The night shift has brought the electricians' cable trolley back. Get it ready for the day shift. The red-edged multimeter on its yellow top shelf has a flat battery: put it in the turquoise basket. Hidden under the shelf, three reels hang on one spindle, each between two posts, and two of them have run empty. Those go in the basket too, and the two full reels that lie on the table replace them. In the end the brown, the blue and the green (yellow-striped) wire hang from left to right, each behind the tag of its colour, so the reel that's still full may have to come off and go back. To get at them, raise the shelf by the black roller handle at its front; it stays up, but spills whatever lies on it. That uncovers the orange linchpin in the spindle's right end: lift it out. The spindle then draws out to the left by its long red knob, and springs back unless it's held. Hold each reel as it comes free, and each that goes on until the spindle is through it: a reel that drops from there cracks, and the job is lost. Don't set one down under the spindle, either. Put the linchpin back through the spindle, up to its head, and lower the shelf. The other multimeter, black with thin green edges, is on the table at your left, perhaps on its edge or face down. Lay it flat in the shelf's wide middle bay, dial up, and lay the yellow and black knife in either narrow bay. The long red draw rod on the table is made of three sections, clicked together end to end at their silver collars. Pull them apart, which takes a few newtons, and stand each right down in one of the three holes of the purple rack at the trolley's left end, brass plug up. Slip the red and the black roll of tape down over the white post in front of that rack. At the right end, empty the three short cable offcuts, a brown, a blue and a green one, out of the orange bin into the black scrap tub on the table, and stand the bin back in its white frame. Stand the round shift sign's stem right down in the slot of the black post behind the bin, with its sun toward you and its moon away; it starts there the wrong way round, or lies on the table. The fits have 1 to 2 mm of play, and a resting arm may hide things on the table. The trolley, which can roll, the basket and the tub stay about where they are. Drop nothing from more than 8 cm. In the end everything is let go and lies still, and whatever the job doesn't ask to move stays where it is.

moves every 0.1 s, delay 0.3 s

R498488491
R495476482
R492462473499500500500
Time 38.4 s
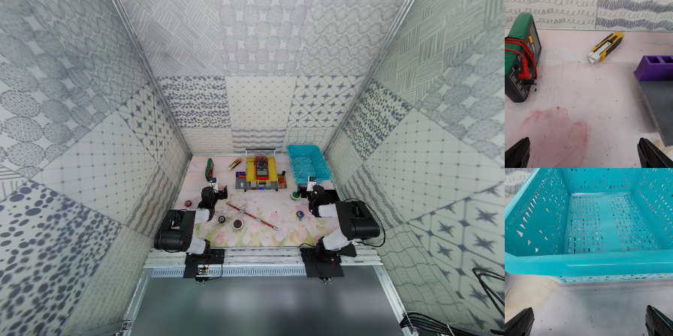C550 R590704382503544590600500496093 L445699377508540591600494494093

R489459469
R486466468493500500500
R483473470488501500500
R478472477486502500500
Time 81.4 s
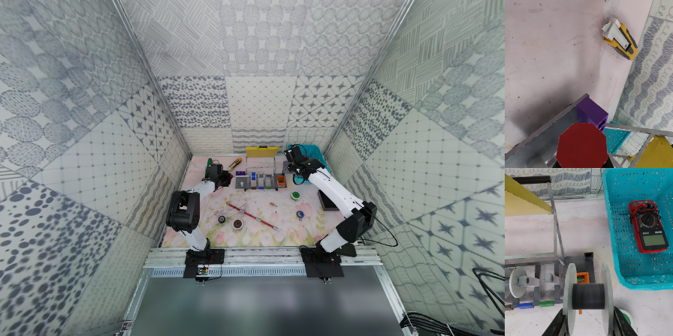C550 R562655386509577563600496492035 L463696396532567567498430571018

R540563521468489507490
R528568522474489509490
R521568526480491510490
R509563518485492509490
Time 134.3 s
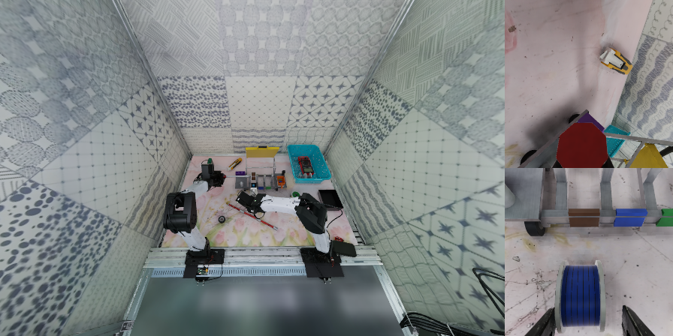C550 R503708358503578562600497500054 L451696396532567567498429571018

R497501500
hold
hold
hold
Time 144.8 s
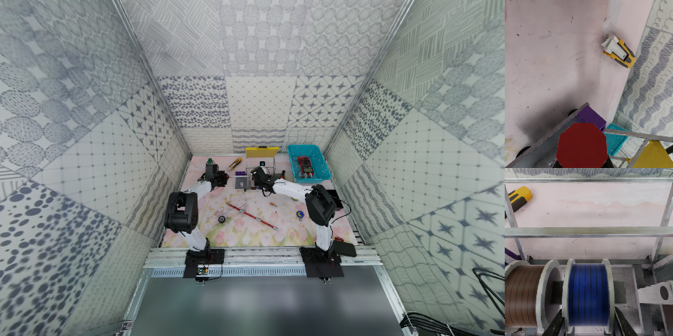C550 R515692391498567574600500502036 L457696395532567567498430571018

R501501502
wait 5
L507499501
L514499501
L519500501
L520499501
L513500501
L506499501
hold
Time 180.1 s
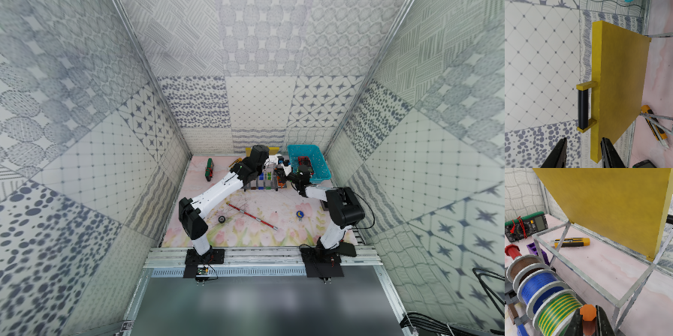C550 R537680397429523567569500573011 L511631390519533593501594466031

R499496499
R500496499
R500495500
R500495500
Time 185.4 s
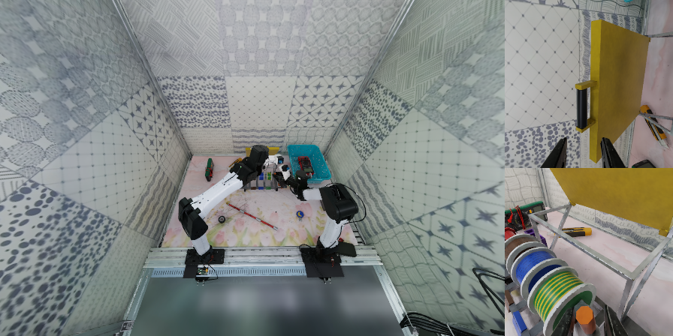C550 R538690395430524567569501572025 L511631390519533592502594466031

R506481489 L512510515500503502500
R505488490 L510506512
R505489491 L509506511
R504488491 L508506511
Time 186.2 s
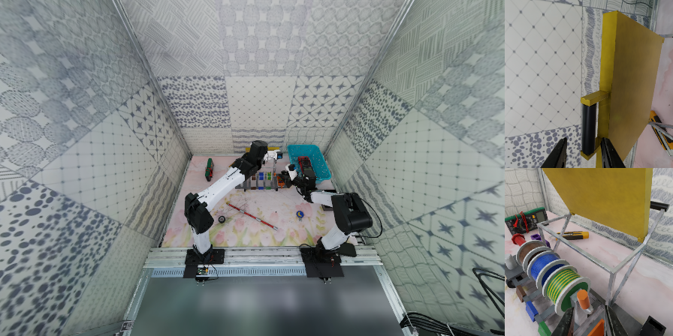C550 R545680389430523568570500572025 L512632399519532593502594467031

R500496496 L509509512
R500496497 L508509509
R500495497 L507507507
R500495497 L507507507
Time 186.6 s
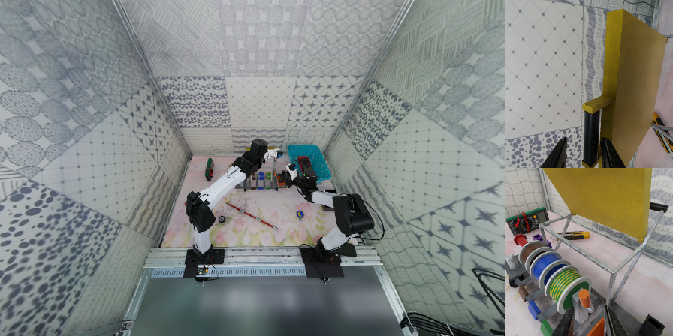C550 R545680389430523568570500572025 L512633402519532593502594467031

R500496498 L507507506499500502494
R500498499 L507507507499500502494
L506507505499500502488
L503507502499500502488
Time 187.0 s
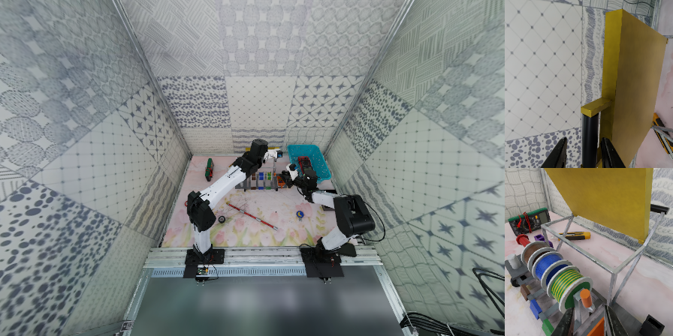C550 R545679388429523567569499573025 L512633402520532593502594467028

L501503500499500501489
L500501499500500501491
L500499499500500500493
L500499499500500500495
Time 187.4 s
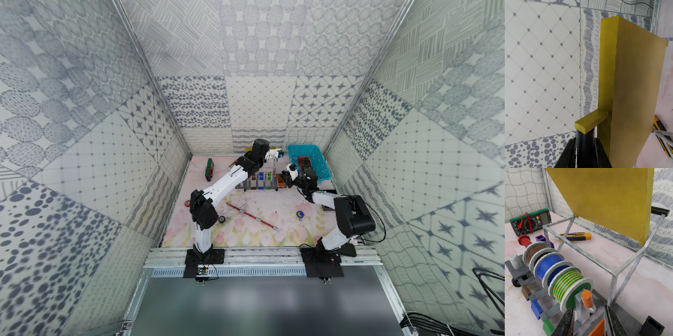C550 R545679388429523567568499573025 L514635403520533592501594466013

L500499500500500500495
L500499500500500500504
hold
hold
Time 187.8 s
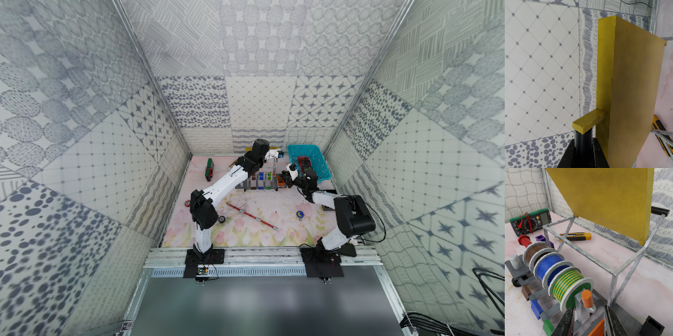C550 R545679388429523567568499573025 L514635403520533592501594466013

hold
L501504493
L503508485
L502512481
L501516476
L502523470
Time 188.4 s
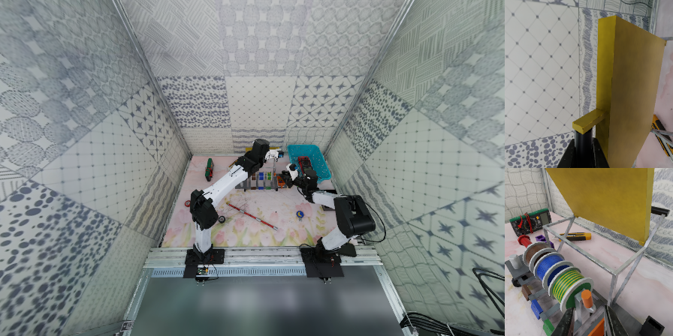C550 R545679388429523567568499573025 L514635403519532593501594467013

L502528465
L502535462
L502537463
L502528474
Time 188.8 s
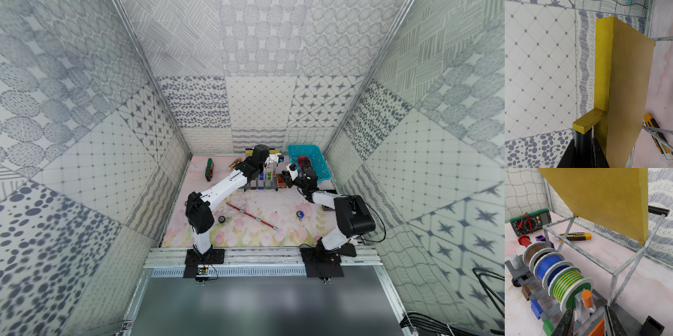C550 R545679388429523567568499573025 L514640396519532593501595467013

L501530477499501500500
L501533476
L501530479
L501534480
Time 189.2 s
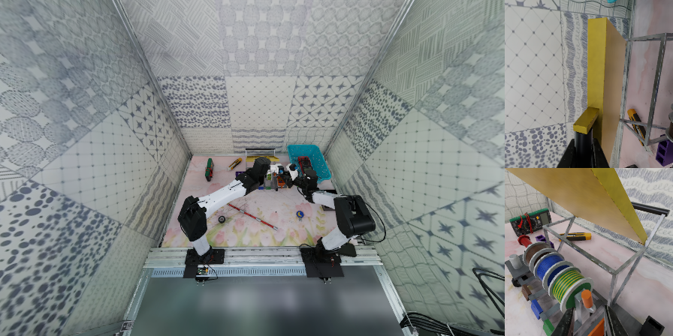C550 R545679388429523567568499573025 L514647388519532593501594467013

L501537480
L501533483
L501537484
L501539485
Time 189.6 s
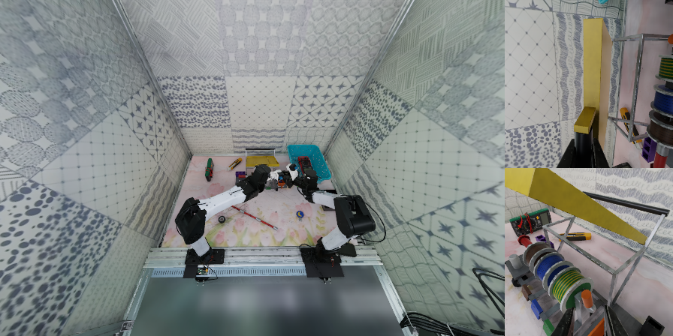C550 R545679388429523567568499573025 L514656382519531593501595468013

L501535487
L501536489
L501532491
L501535491
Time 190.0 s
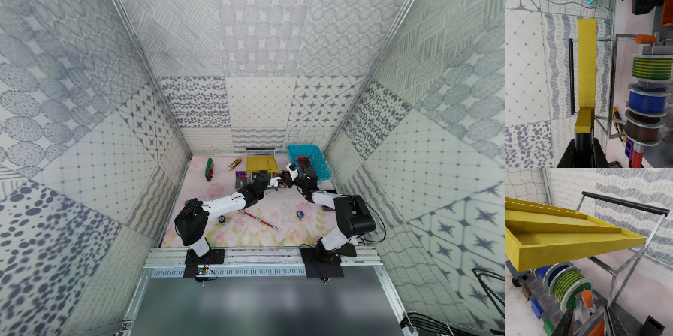C550 R545679388429523567568499573025 L514664378519532593501595467013

L501534492
L501529494
L501524496
L501519496
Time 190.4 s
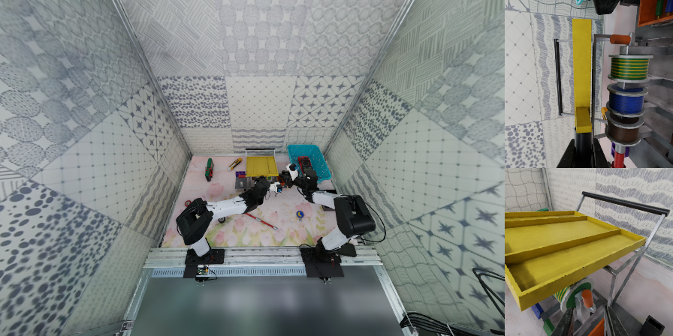C550 R545679388429523567568499573025 L514672376519532593501594467013

L501517497
L501517497
L501518496
L501518496
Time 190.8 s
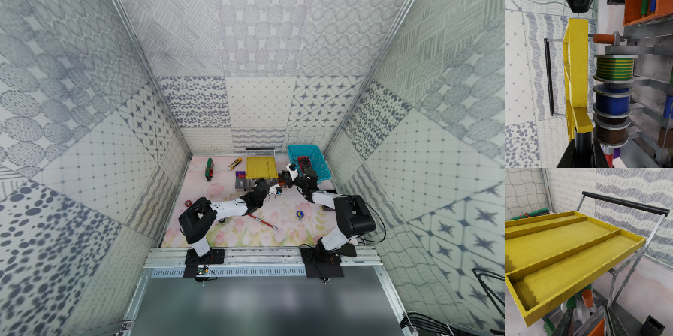C550 R545679388429523567568499573025 L514677375519532593501594467013

L501518496
L501514497
L501511497
L501508497
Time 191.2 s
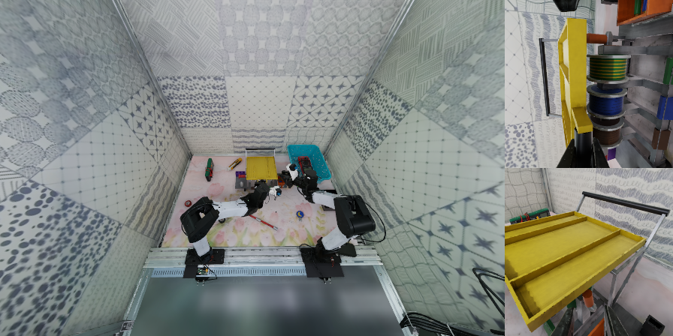C550 R545679388429523567568499573025 L514680375519532593501594467013

L501507497
L501507497
L501506497
L500504497
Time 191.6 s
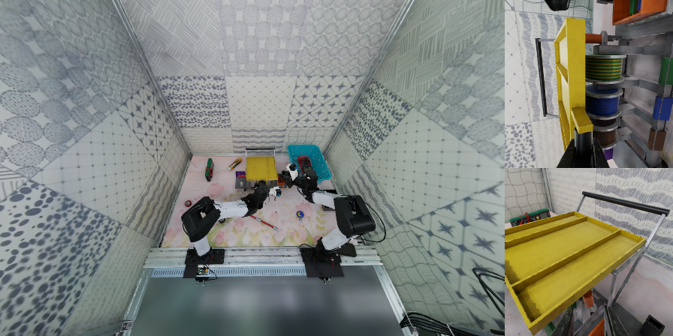C550 R545679388429523567568499573025 L514681375519533593501594467013

L500503497
L500503497
L500503497
L500502497
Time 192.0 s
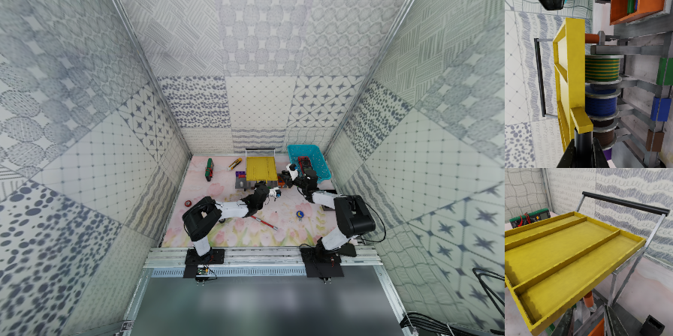C550 R545679388429523567568499573025 L514682375519532593501595467013

L500503498
L500503498
L500502498
L500502498
L500502498
L500502498
L500502498
L500502498
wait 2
L500501499499500500516
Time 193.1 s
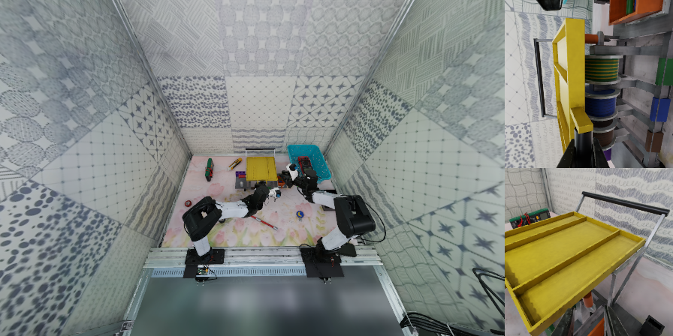C550 R545679388429523567569499573025 L514683374519532593501594467013

L500501499499500500516
L500499500500500500511
L498495503
L498495503
L498495503
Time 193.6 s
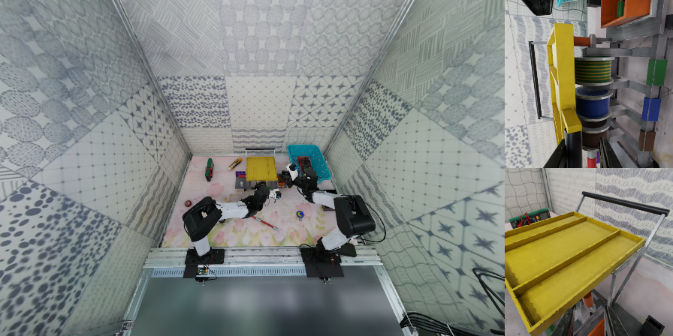C550 R545679388429523567569499573025 L515684373520534592500594465028

L496492494
L494488484
L489485477500498498530
L486483476499496497530
L466479495493491490516
L449477512488487485500
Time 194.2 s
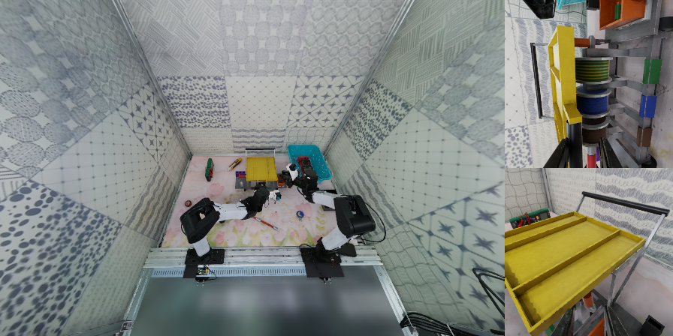C550 R545679388429523567569499573025 L515683368523535591499593464042

L434477527481484479500
L429478533477483475500
L435483537474485472500
L441488538473488470500
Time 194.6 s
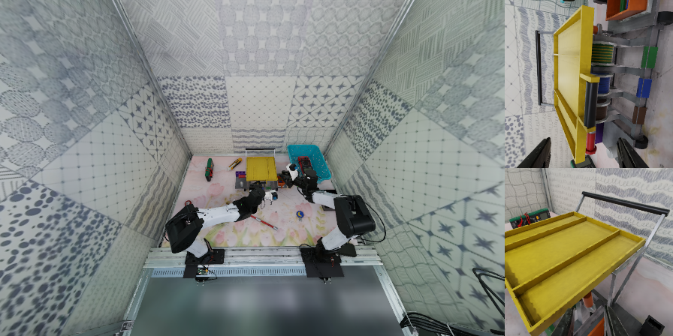C550 R545679388429523567569499573025 L505677367521540589510590458058

L449502544473490471500
L457513548473492471500
L470530554474494473500
L477539556476495475500
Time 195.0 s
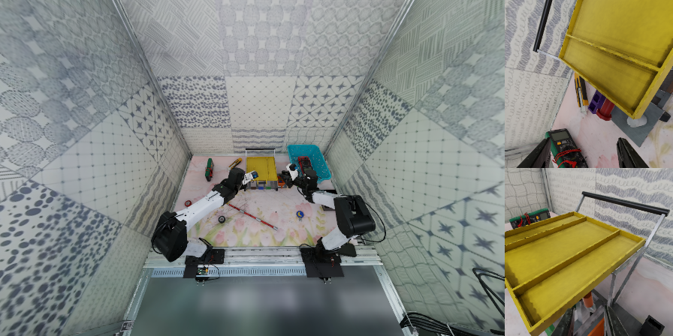C550 R545679388429523567569499573025 L477669383515556582547569444058

L481539559479495476500
L481534562482494477500
L479531565484493477500
L476531565484492478500
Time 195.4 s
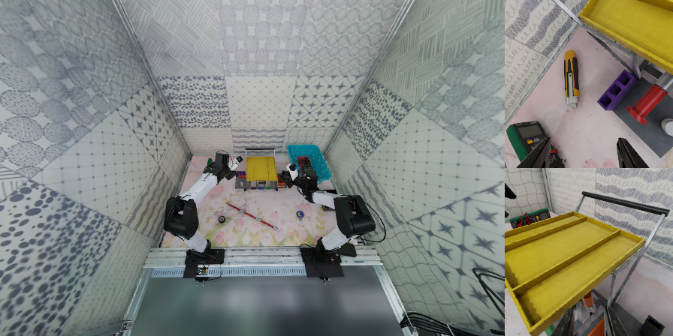C550 R545679388429523567569499573025 L465680401522571567567539436058

L481532555485493481500
L486533546486494483500
L500532529489497489500
L509531521493499493500
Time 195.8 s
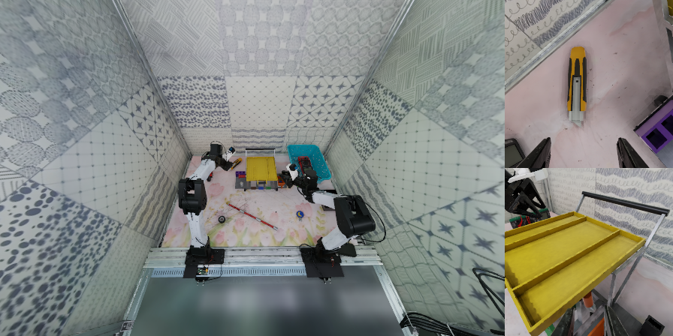C550 R545679388429523567569499573025 L456689423532575559578514439058

L509523509496500496500
L506515506498501498500
L503507506
L500506507
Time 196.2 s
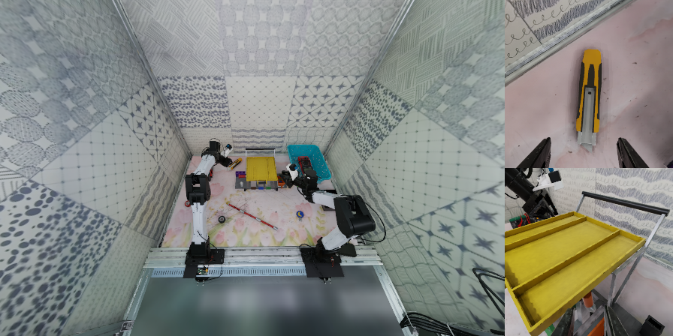C550 R545679388429523567569499573025 L456698430537577553581501441058

L499507507
L499509507
L499508505
L499504504
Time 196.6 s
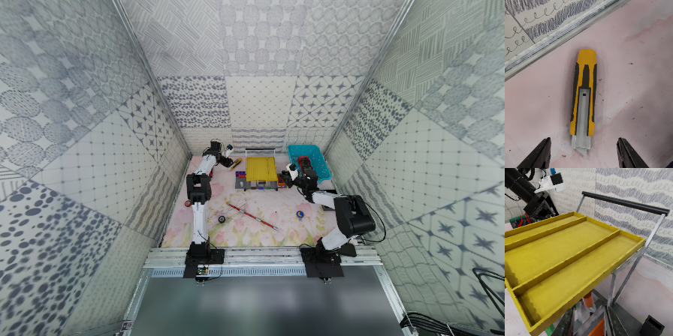C550 R545679388429523567569499573025 L457697431538576552581501441058

L498499503
L498495503
L499496503
L500497502
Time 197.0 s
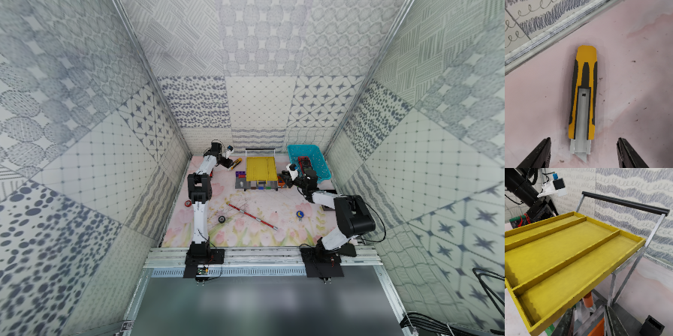C550 R545679388429523567569499573025 L457701431538577551580499441058

L500498502
hold
hold
hold
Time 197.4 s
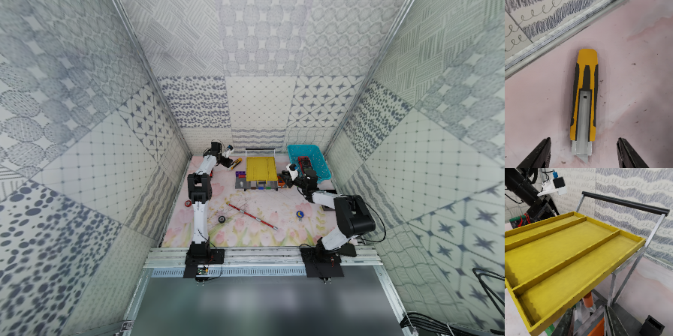C550 R545679388429523567569499573025 L457700432538576552580500441058

hold
L500512505505502496500
L500523510510505493500
L506532513509505493500
L509527516507504495500
L512517518506502496500
L512512516504501498500
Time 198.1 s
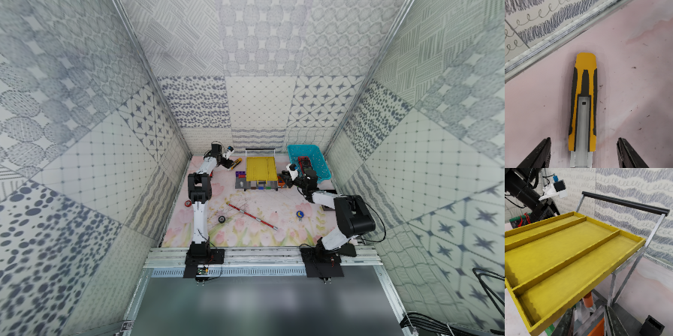C550 R545679388429523567569499573025 L458706433543572554579499438058

L512507514503501498500
L512504512503501499500
L511506508
L509508505
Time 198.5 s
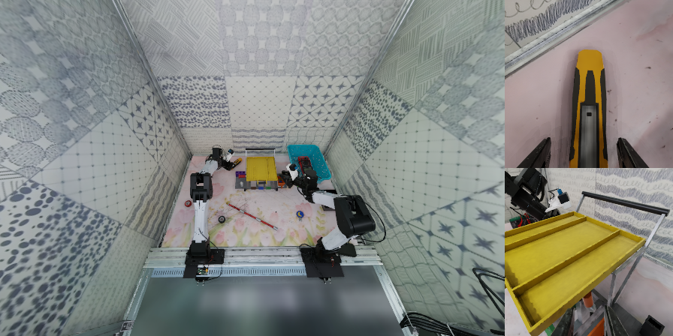C550 R545679388429523567569499573025 L459712438545569556578500437058

L508509504
L507509504
L507509504
L507509505
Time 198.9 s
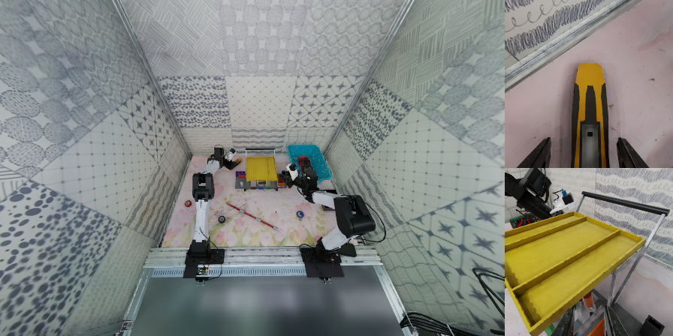C550 R545679388429523567569499573025 L462713441546567558577502436058

L505508503
L504507500
L503506498497498499500
L502505498497498499500
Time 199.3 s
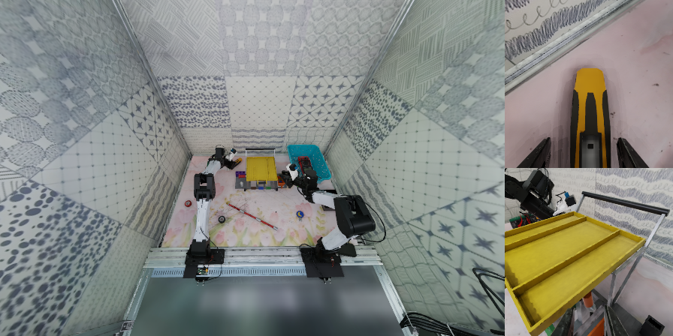C550 R545679388429523567569499573025 L464714443547567558577502436058

L502505498
L502505498
L502505498
L501504498
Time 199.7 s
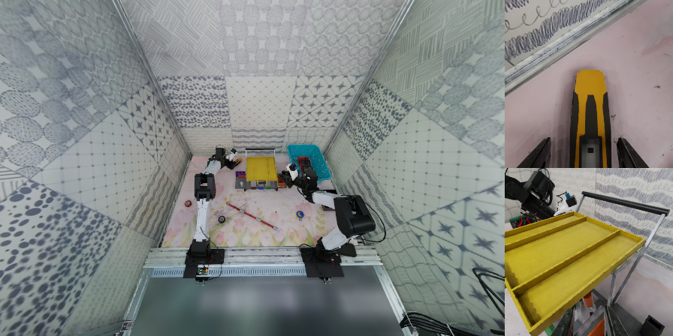C550 R545679388429523567569499573025 L464715443547567558577501436058

L500503499
L499502499
L498501500
hold
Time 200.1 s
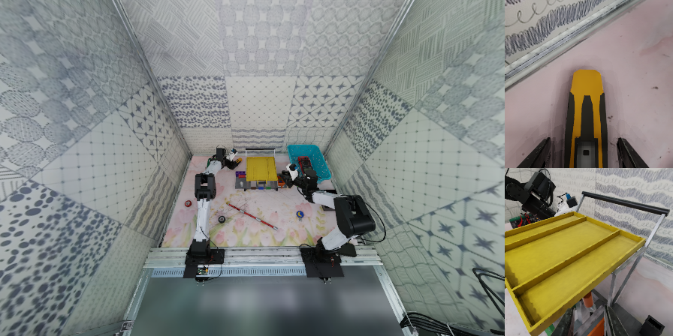C550 R545679388429523567569499573025 L465715442547567557577500437058

hold
hold
hold
L499500500501500501493
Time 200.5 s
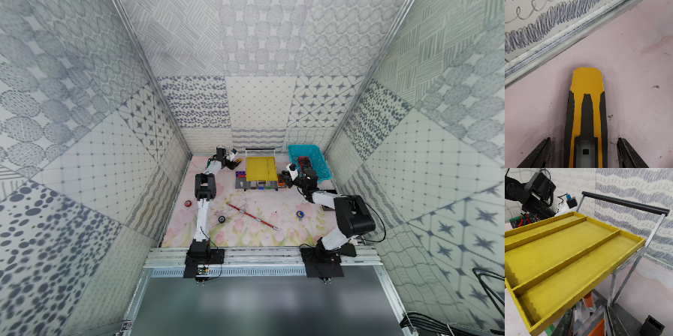C550 R545679388429523567569499573025 L464716442547568557578500437058

L500500500501500501493
L500500500501500500486
L500500500501501500486
L500500500501501500486
L501500500501501500486
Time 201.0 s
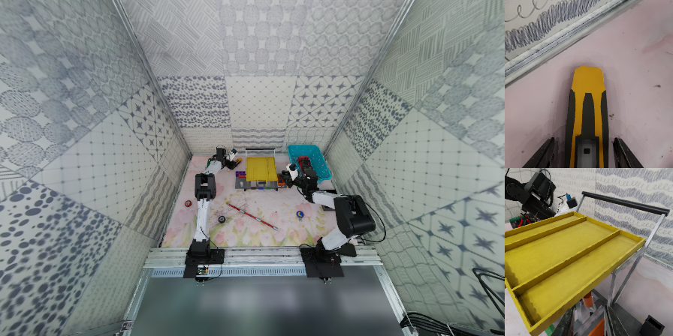C550 R545679388429523567569499573025 L464716442546568557578500437047

L500500500500501500486
L500500499500501500486
L500500499500500500493
L500500499500500500493
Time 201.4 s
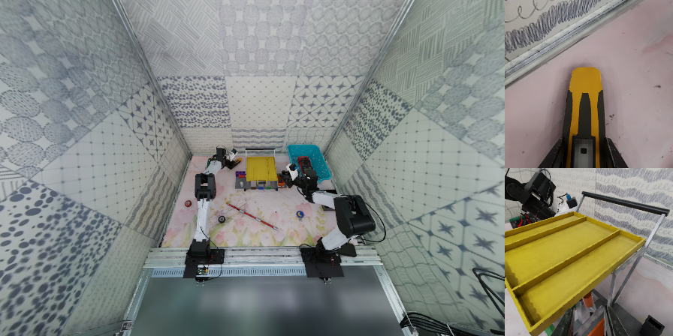C550 R545679388429523567569499573025 L464716442546568557578500437034

L500488499500500500493
L500475498
L500462494
L499449490
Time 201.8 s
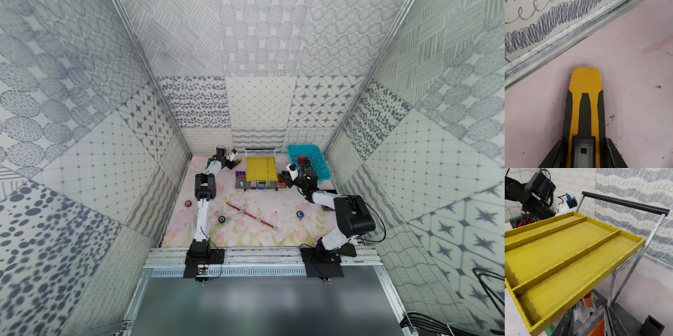C550 R545679388429523567569499573025 L464716443546567558578500437034

L498431475
L497414463503498500490
L500401454506495500490
L504395455509492499490
